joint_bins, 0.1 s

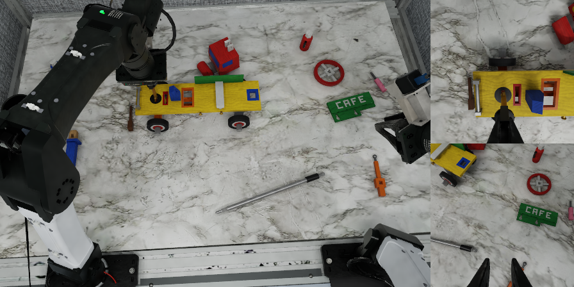R joints -25 55 56 -63 -33 -46, 234 -309 213, 58 33 -75, 49 -87 0, 23. L joints -21 110 101 -65 -6 -20, 404 164 155, 27 0 -96, -1 -100 0, 8. Camera -24 27 790, 38 -1 -93, -5 -100 -1

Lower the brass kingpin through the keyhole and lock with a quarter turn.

128 128 128 128 128 128 65 128 128 128 128 128 128 0
